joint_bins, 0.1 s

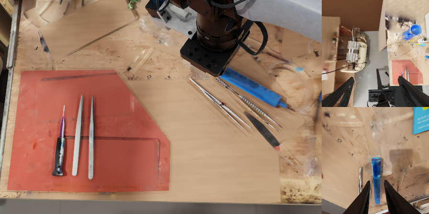R joints 52 138 122 -74 1 -4, 288 -29 41, 1 -1 -100, 83 -55 2, 33. L joints 12 76 97 -83 6 11, 273 442 306, 48 0 -88, -1 -100 0, 95. Camera 0 8 702, 30 7 -95, 2 -100 -7

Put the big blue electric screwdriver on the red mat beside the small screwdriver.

128 128 125 131 128 128 91 128 128 128 128 128 128 255
